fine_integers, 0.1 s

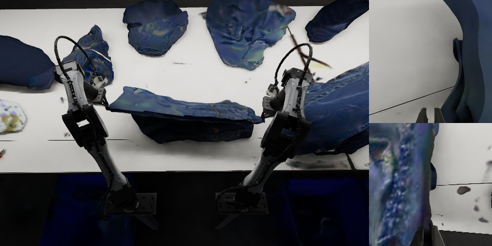R 332 -343 167, 6 22 -97, -15 -96 -23, 10. L 400 362 167, 14 -29 -95, -18 -95 26, 10. Camera -184 0 952, 52 0 -85, 0 -100 -1
33159,-34318,16672,-29013,2231,-656,986,40008,36214,16719,28440,-2254,2364,968

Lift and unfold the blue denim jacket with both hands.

31437,-35301,15537,-29602,2661,645,500,38863,37268,15062,29283,-2247,1118,502
